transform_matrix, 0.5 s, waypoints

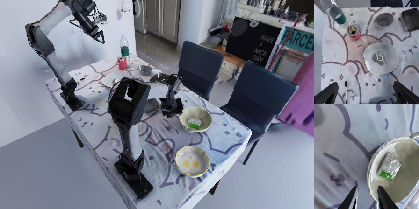R 348 -236 86, 45 -2 -89, 74 -55 39, 33. L 279 378 306, 46 1 -89, 1 -100 0, 92. Camera -189 -709 791, 48 57 -67, 76 -65 0
right matrix: 0.501 0.738 0.452 0.348 0.834 -0.552 -0.024 -0.236 0.232 0.389 -0.892 0.086; gripper: 0.033
left matrix: 0.887 0.008 0.462 0.279 0.005 -1.000 0.007 0.378 0.462 -0.004 -0.887 0.306; gripper: 0.092

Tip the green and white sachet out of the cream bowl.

right matrix: 0.480 0.730 0.487 0.370 0.838 -0.545 -0.009 -0.239 0.259 0.413 -0.873 0.056; gripper: 0.032
